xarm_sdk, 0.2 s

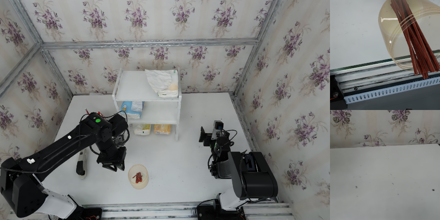R 367 -313 126, 98 -3 -19, -4 -100 -4, 93. L 152 119 175, -25 -19 -95, -4 -98 20, 29. Camera -128 -65 875, 64 -1 -77, -2 -100 0
right.set_servo_cartesian([367.2, -312.9, 125.9, -167.7, -78.8, -14.2])
right.set_gripper_position(850)
left.set_servo_cartesian([152.0, 119.1, 175.2, 167.8, 13.6, -5.0])
left.set_gripper_position(262)

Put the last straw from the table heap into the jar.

right.set_servo_cartesian([367.3, -312.8, 126.2, -167.6, -78.9, -14.2])
left.set_servo_cartesian([170.7, 156.5, 184.7, 172.6, -7.1, -19.4])
left.set_gripper_position(272)
